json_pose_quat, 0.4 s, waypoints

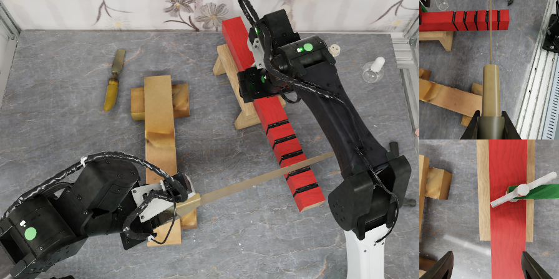R 461 -100 181, 30 20 -93, 30 -95 -11, 75. L 162 80 275, 26 -59 -77, -94 -35 -5, 25. Camera -1 -1 958, 40 1 -92, 1 -100 -1
{"right": {"position": [0.461, -0.100, 0.181], "rotation": [0.080, -0.972, -0.142, -0.167], "gripper": 0.075}, "left": {"position": [0.162, 0.080, 0.275], "rotation": [0.175, 0.767, -0.544, 0.291], "gripper": 0.025}}

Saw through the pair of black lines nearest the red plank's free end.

{"right": {"position": [0.466, -0.124, 0.171], "rotation": [0.030, -0.972, -0.168, -0.162], "gripper": 0.076}, "left": {"position": [0.153, 0.077, 0.286], "rotation": [0.198, 0.756, -0.553, 0.289], "gripper": 0.000}}
